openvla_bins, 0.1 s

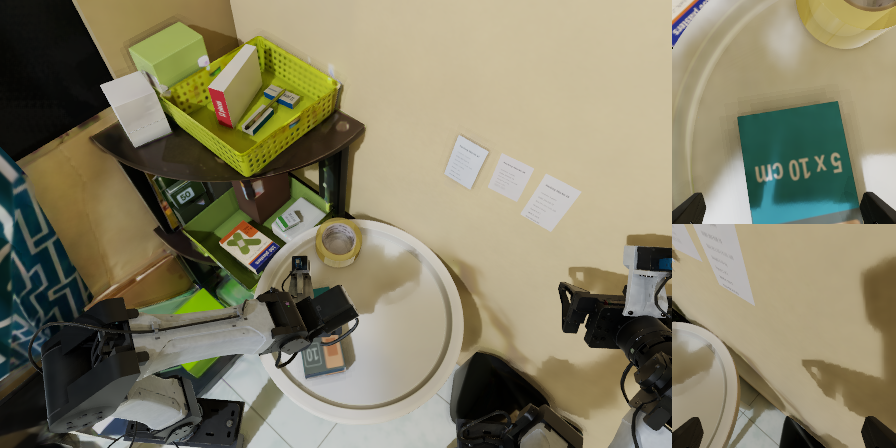R 388 100 614, 3 -41 91, 100 5 -1, 95. L -59 176 835, 1 2 100, 100 -4 -1, 94. Camera 960, 1 -53 -84

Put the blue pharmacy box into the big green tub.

128 128 128 128 128 128 255 136 136 126 127 126 126 255
